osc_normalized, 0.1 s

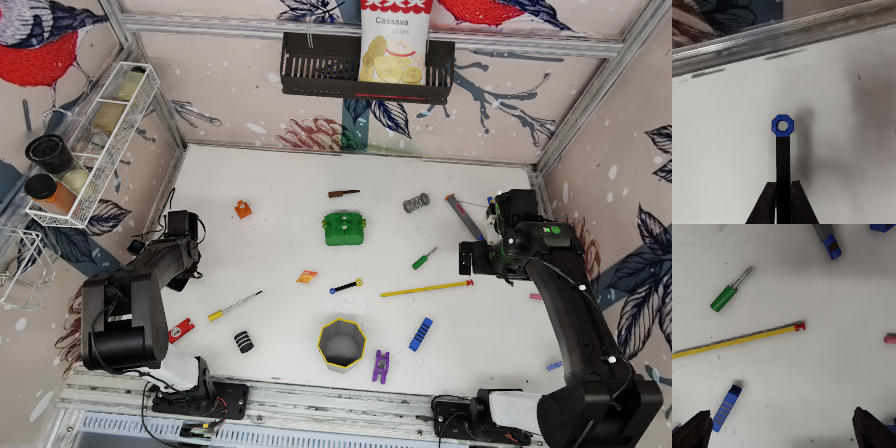R 285 -288 194, 26 0 -96, 0 -100 0, 89. L 274 443 45, 12 48 -87, 97 -23 1, 8. Camera -92 14 935, 53 3 -85, 8 -100 1

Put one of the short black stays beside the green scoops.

[0.000, 0.000, 0.000, 0.000, 0.000, 0.000, -1.00, 0.006, -0.073, 0.003, 0.001, 0.005, -0.068, 1.00]
